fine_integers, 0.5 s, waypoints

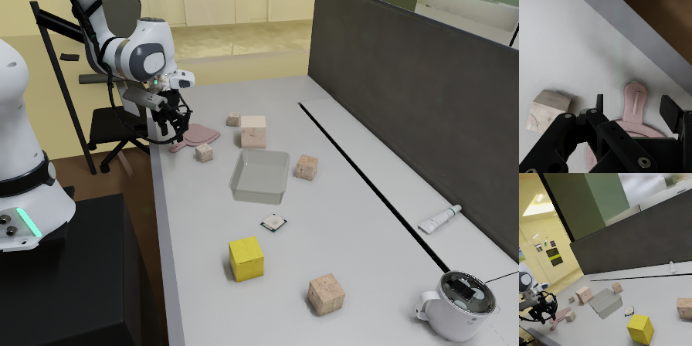R 310 312 62, -1 0 -100, -60 80 1, 64. Camera 283 -641 607, 25 76 -60, 95 -31 1
31031,31160,6162,9854,-29731,-117,6378

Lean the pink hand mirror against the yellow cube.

31087,33079,1440,10117,-29730,-36,6395
